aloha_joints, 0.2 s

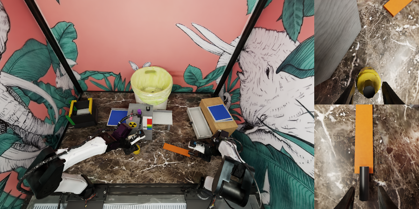R joints -25 75 35 -50 -33 -98, 202 -298 53, 24 49 -84, 94 -32 9, 36. L joints -39 81 44 -24 9 18, 232 71 78, 25 -45 -86, -88 -48 0, 42. Camera -122 -35 904, 63 -3 -77, -1 -100 3
[-0.689, 1.411, 0.776, -0.425, 0.165, 0.321, 0.45, -0.433, 1.308, 0.605, -0.867, -0.575, -1.715, 0.38]

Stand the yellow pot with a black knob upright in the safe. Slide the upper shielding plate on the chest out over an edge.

[-0.697, 1.422, 0.766, -0.408, 0.149, 0.302, 0.45, -0.475, 1.307, 0.722, -1.006, -0.585, -1.642, 0.39]
